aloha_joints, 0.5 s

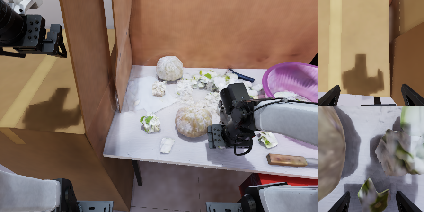R joints 9 73 29 -32 2 8, 219 -202 24, 24 0 -97, 0 -100 0, 71. L joints 12 77 99 -83 6 11, 279 272 323, 48 0 -88, 0 -100 -1, 95. Camera -83 -1 568, 64 1 -76, 1 -100 0
[0.211, 1.345, 1.719, -1.455, 0.100, 0.185, 1.00, 0.158, 1.276, 0.514, -0.566, 0.042, 0.148, 0.75]

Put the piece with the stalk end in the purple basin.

[0.211, 1.345, 1.719, -1.455, 0.100, 0.185, 1.00, 0.146, 1.293, 0.514, -0.551, 0.037, 0.137, 0.70]
